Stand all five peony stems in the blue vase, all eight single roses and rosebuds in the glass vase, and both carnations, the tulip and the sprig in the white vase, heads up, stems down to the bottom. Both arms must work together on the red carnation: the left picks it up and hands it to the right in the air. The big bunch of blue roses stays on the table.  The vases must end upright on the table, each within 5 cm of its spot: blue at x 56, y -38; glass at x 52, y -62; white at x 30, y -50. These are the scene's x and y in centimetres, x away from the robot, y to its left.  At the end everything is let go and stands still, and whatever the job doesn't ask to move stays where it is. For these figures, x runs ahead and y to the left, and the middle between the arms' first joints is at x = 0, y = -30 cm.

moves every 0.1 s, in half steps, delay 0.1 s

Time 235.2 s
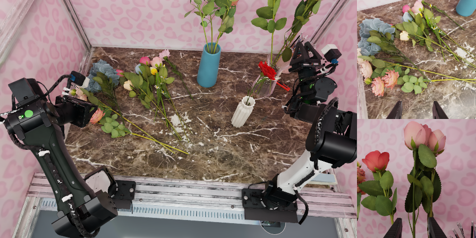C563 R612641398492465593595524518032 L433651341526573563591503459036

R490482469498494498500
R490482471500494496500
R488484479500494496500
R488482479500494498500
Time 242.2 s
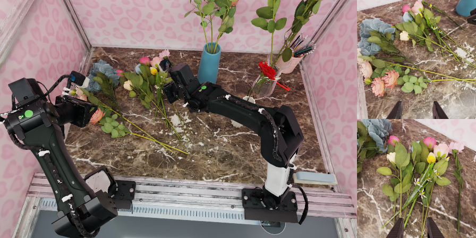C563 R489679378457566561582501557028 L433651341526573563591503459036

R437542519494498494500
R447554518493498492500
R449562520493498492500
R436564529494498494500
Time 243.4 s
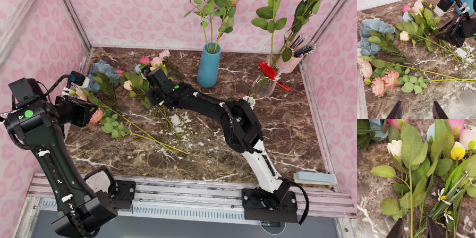C563 R472701385461575554581500559028 L433651341526573563591503459036

R473514516504500506500
R473520516504500506500
R475526516
R477528514
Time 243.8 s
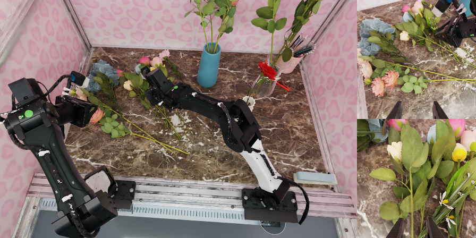C563 R471702386460574554581500559028 L433651341526573563591503459036

R477524514
R479516514
R479510512504500504500
R479508512504500504500
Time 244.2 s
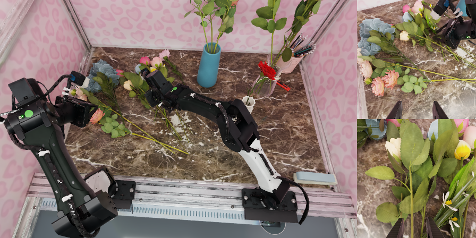C563 R471704386460574554581500559028 L433651341526573563591503459036

R481508512504500504500
R481512510
R486512505
R490508503
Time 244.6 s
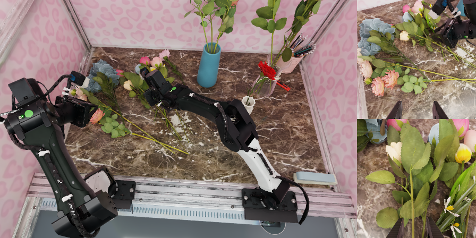C563 R469705387459573555581500559028 L433651341526573563591503459036

R494498500
R496492502
R500494502
R502496502
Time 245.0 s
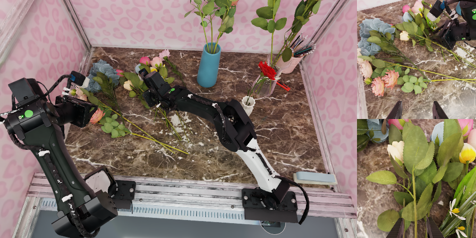C563 R468706387459573555580501559028 L433651341526573563591503459036

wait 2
R496508506
R491518513498498498500
R482534521
R482554525494496494500
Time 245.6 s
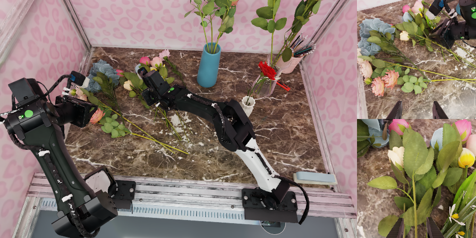C563 R466705390457570557581501559028 L433651341526573563591503459036

R491558515491496493500
R497558510491494491500
R496548506491494491500
R493538513494494494500
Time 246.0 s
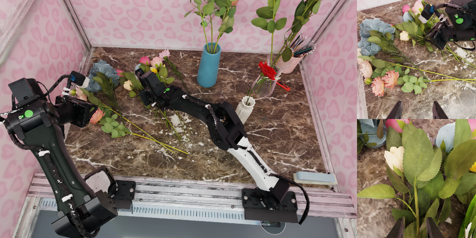C563 R463711392458572556581501559028 L433651341526573563591503459036

R499532508494494494500
R504536504493494492500
R506536506493494492500
R505536508493496492500
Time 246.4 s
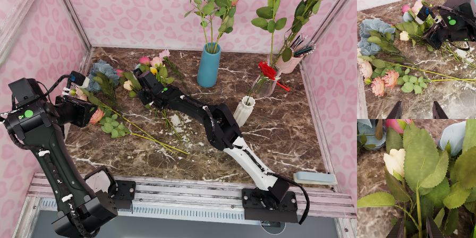C563 R460713394458572556580501560028 L433651341526573563591503459036

R505536508493496492500
R508532503493496492500
R508532501493496492500
R508532503493496492500
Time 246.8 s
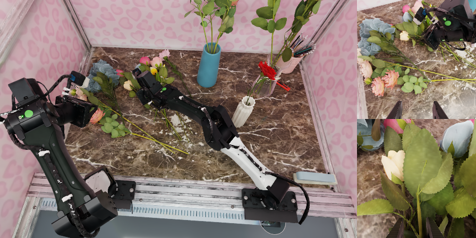C563 R459715396458572555580501560028 L433651341526573563591503459036

R508528505496496494500
R510528501493496492500
R514528499493496492500
R514526499493496492500
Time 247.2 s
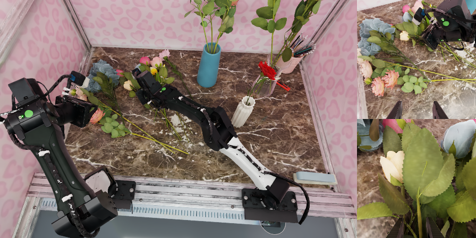C563 R458716397458572556580501559028 L433651341526573563591503459036

R514526497493496492500
R514526497493496492500
R512522497496496494500
R508518497498496496500
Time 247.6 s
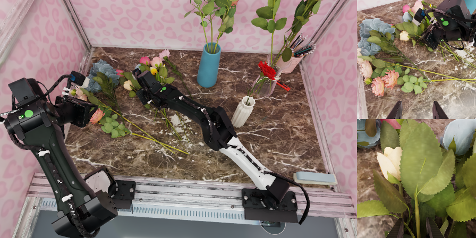C563 R459717397459573554580501560028 L433651341526573563591503459036

R502512496
R500504496
R496494498
R496494500
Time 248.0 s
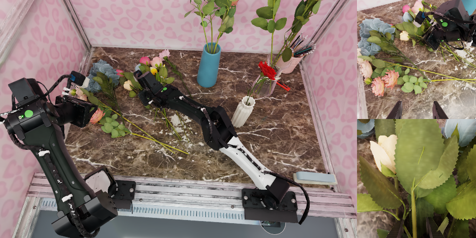C563 R461720396460575552579500561028 L433651341526573563591503459036

R496492500
R496488502
R496490502
R498490502
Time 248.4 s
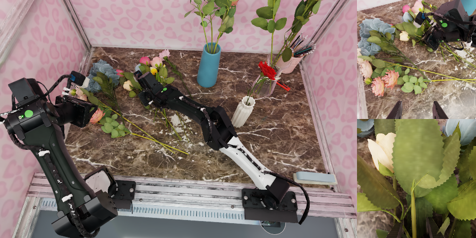C563 R461720396459575553579500561028 L433651341526573563591503459036

R498492500
R500492500
R500492500
R500492502
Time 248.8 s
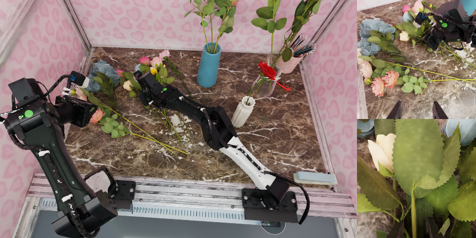C563 R461720396459575553579500561028 L433651341526573563591503459036

R500488502
R500488502
R498488500
R498488500
R498488500
R500488502500500500473
R500488502500500500473
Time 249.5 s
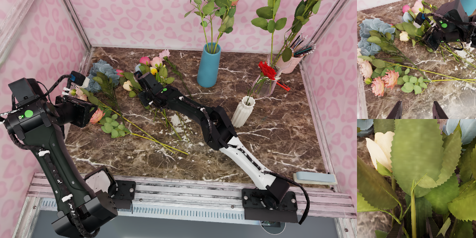C563 R461721396459575552579500561010 L433651341526573563591503459036

R498490502500500502491
R498496500
hold
hold
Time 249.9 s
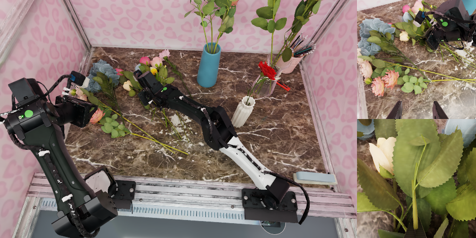C563 R460719396459574553579500561000 L433651341526573563591503459036

R510494499
R518484499
R530464498502502502500
R534438501506502506500
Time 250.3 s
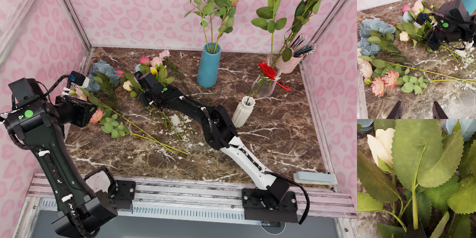C563 R463720394460576551579500561000 L433651341526573563591503459036

R529416506513504511500
R517402509521506514500
R503390510527508518500
R499386508530510520500
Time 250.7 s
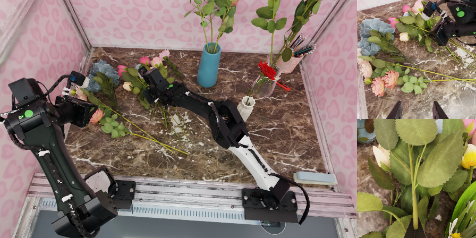C563 R467709394459573554580501560000 L433651341526573563591503459036

R497376512534516519500
R495366510536520519500
R491356511538522521500
R493354511538524523500
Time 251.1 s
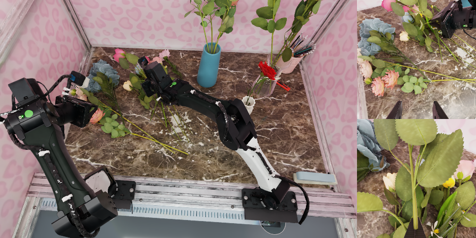C563 R467691396456560567583499556000 L433651341526573563591503459036

R497364512536526521500
R501370514534526521500
R501390514527524518500
R503400512523520518500
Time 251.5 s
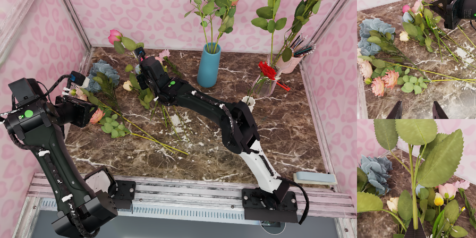C563 R465673397459545579588496547000 L433651341526573563591503459036

R505424510517514515500
R504448506513510511500
R502462504509508509500
R502466502509506507500
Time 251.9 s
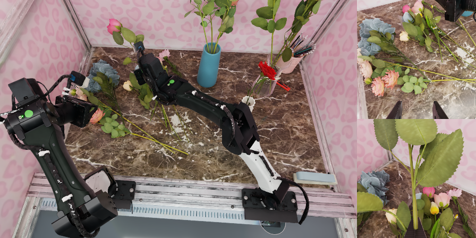C563 R465667399461540583590497544000 L433651341526573563591503459036

R500466502507506508500
R500466502507504510500
R498470500507504508500
R498480500504502506500
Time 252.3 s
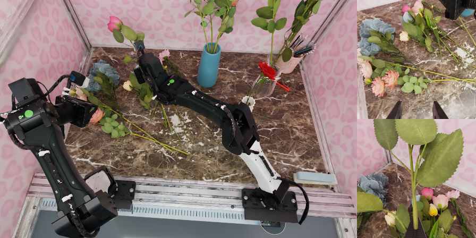C563 R465665399462538584591497542000 L433651341526573563591503459036

R500488500
R500494500
R500496500
hold
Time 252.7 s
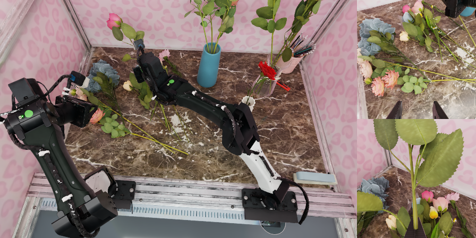C563 R465663399462536585591498542000 L433651341526573563591503459036

hold
hold
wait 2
R522484496508500503500
R544468495517502507500
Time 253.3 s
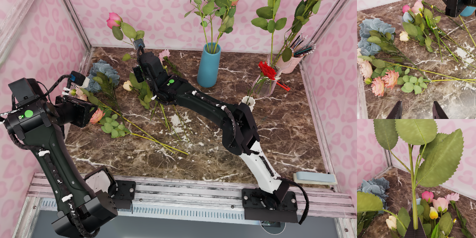C563 R465663399462535585591498542000 L433651341526573563591503459036

R581442490531502512500
R602418490543502517500
R618406497552504520500
R618398501558504522500
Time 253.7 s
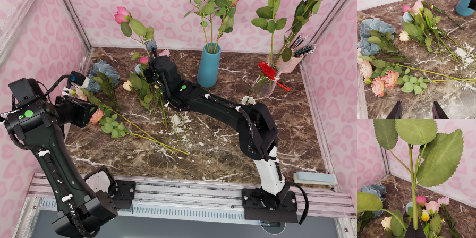C563 R477654395461523589592499540000 L433651341526573563591503459036

R614400499558502522500
R610406495556500518500
R610412497553498514500
R612416499549498512500
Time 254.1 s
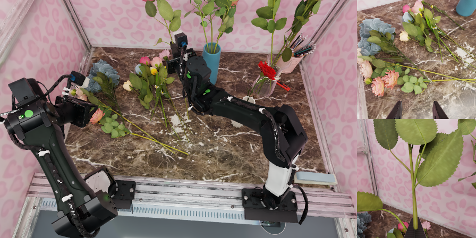C563 R500634396465489593594502535000 L433651341526573563591503459036

R613420503545496511500
R611428505543496507500
R607436510536496503500
R603446514532494502500
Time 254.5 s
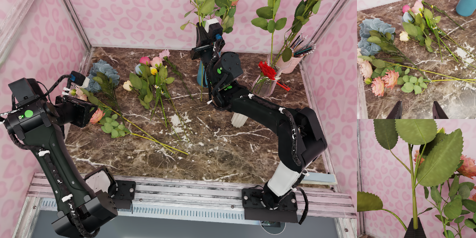C563 R522615398471464589595503532000 L433651341526573563591503459036

R602454516526494500500
R602460518522492500500
R585472515516490499500
R569476513510490499500
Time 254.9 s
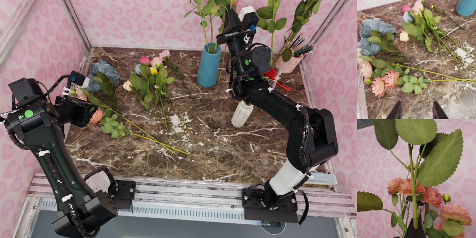C563 R543604401475449582595502530000 L433651341526573563591503459036

R559476509508488497500
R539486509504490498500
R541488509502490498500
R551492512498492496500
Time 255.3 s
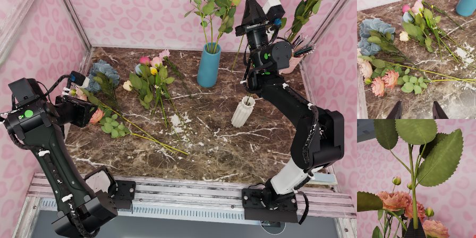C563 R553596400474443578595501532000 L433651341526573563591503459036

R563490515498494496500
R553496516496494496500
R549500514492494497500
R551504516488492497500
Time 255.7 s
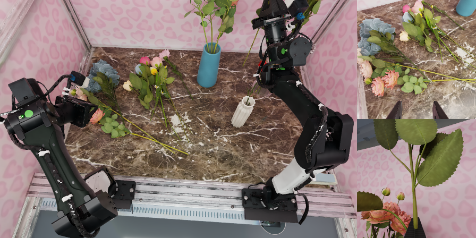C563 R564590400475439575595500531000 L433651341526573563591503459036

R564504517486492497500
R556510520486494497500
R556512522484494497500
R556514526484492497500
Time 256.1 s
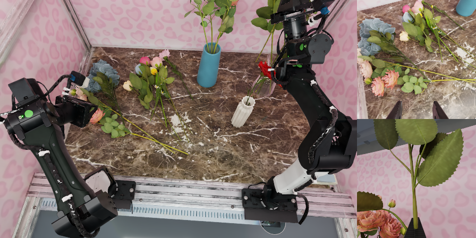C563 R575584398475437574595500532000 L433651341526573563591503459036

R566510529482492497500
R552520530482494497500
R554528546480494498500
R559538562478494500500
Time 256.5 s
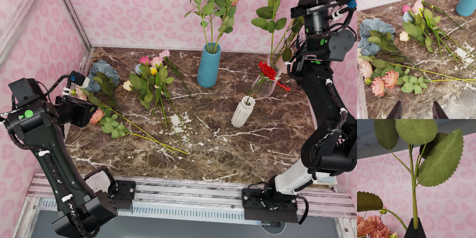C563 R585578395474436572595498532000 L433651341526573563591503459036

R555542566478494500500
R559562594474496502500
R555580616470494502500
R541582609470494502500
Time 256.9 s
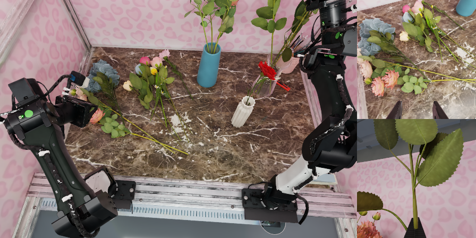C563 R593573398472434570594495533000 L433651341526573563591503459036

R538598603470496504500
R533604594472496504500
R526612580476496502500
R524624570476498502500
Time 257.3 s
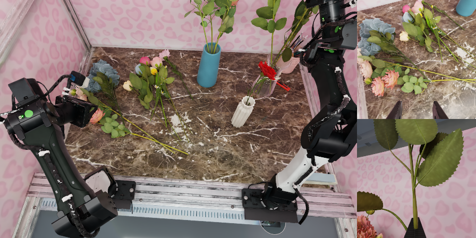C563 R597579406472437572594497534000 L433651341526573563591503459036

R517638563476498502500
R513650563474498502500
R513630561476498502500
R513636561474500502500
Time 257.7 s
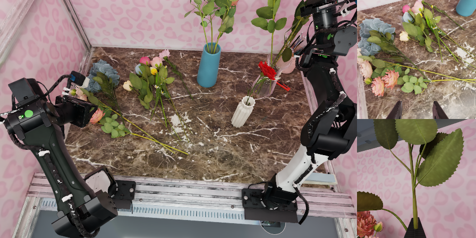C563 R597587407471438573594498535000 L433651341526573563591503459036

R513646561472500502500
R512634557472500502500
R512616555474500500500
R510624555474500500500
